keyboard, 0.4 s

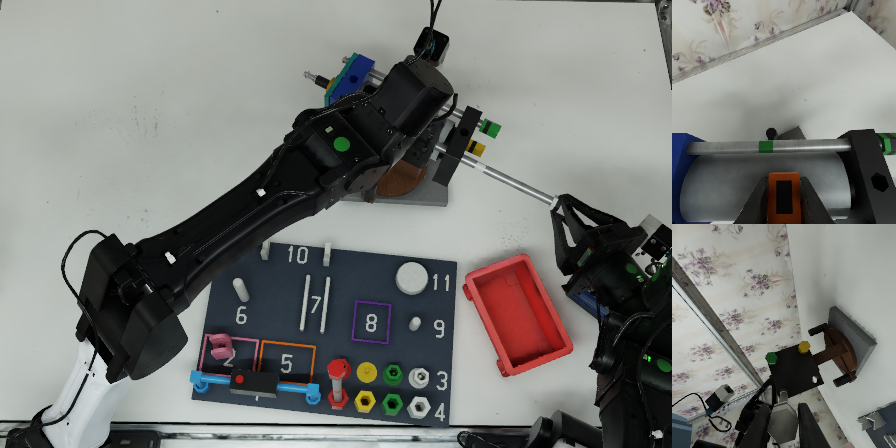R 289 805 313, -37 27 89, -19 92 -35, 18. L 106 785 441, 36 68 64, 87 -1 -49, 20. Camera 990, 1 94 34, 100 -1 0

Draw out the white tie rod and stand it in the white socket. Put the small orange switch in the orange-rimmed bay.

R> d2 f1 s3 j1 x18 L> s1 x20
